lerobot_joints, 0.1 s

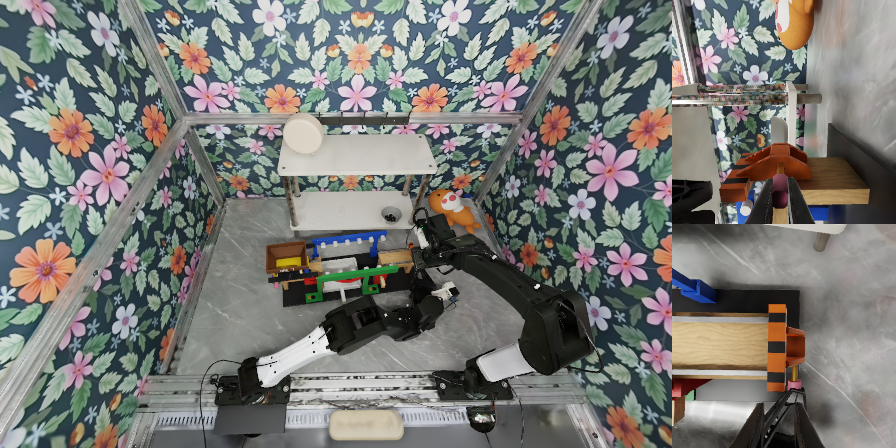R joints 20 85 63 -41 4 10, 345 -202 139, 44 7 -89, 14 -99 -1, 21. L joints -71 155 101 54 -63 91, 338 -216 79, 99 -14 0, 0 2 -100, 12. Camera -125 84 908, 63 -1 -78, -2 -100 0
{"right_j1.pos": 19.5, "right_j2.pos": 85.4, "right_j3.pos": 63.1, "right_j4.pos": -40.7, "right_j5.pos": 4.3, "right_j6.pos": 10.2, "right_grip.pos": 23, "left_j1.pos": -70.6, "left_j2.pos": 155.1, "left_j3.pos": 101.0, "left_j4.pos": 54.2, "left_j5.pos": -62.9, "left_j6.pos": 90.9, "left_grip.pos": 13}

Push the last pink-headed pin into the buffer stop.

{"right_j1.pos": 20.3, "right_j2.pos": 81.8, "right_j3.pos": 65.0, "right_j4.pos": -43.3, "right_j5.pos": 5.2, "right_j6.pos": 11.1, "right_grip.pos": 22, "left_j1.pos": -70.6, "left_j2.pos": 155.1, "left_j3.pos": 101.0, "left_j4.pos": 54.3, "left_j5.pos": -62.9, "left_j6.pos": 90.9, "left_grip.pos": 0}
